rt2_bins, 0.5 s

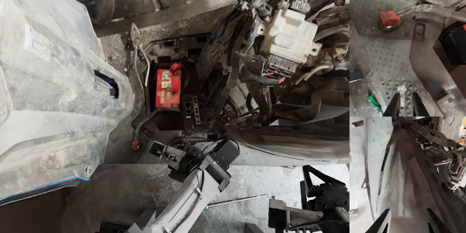R 247 -179 215, 69 23 -69, 65 22 73, 49. L 259 123 26, 21 51 -84, 94 -33 4, 19. Camera 259 76 774, 15 8 -98, 13 -99 -6

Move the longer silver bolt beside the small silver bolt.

0 128 128 128 128 128 128 120 148 139 164 130 133 127 199
